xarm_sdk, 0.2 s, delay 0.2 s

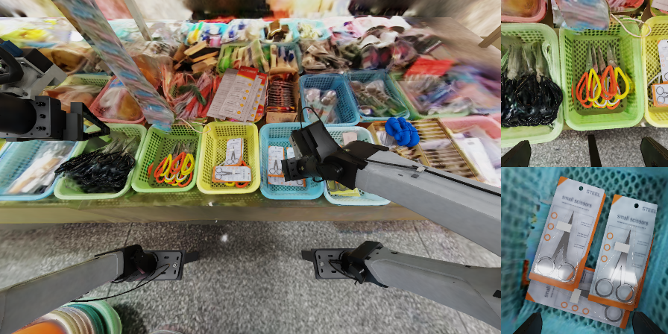R 291 -161 110, 43 11 -90, 22 -98 -1, 73. L 277 353 328, 47 -2 -88, -2 -100 2, 92. Camera 54 -11 575, 46 0 -89, -1 -100 -1
right.set_servo_cartesian([290.7, -161.3, 110.2, -179.1, -26.1, 12.2])
right.set_gripper_position(677)
left.set_servo_cartesian([276.8, 352.5, 328.4, 179.0, -27.8, -0.6])
left.set_gripper_position(850)

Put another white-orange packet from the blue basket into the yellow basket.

right.set_servo_cartesian([296.2, -183.7, 93.5, -179.3, -27.5, 1.7])
right.set_gripper_position(667)
left.set_servo_cartesian([276.9, 352.5, 328.7, 179.0, -27.9, -0.5])
